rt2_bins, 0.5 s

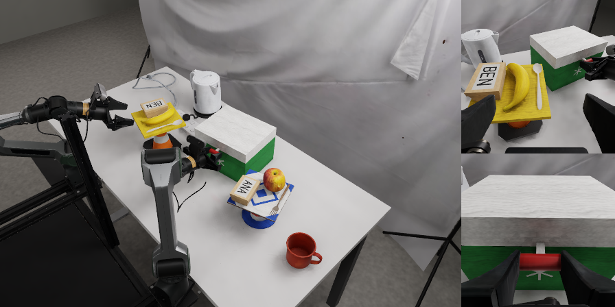R 387 -11 126, 94 16 -31, 17 -99 0, 44. L 196 237 259, 88 -28 -39, -31 -95 0, 99. Camera -230 -798 1037, 49 55 -68, 75 -67 0

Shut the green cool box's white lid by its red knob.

0 120 127 130 126 129 128 101 128 128 128 128 128 128 0
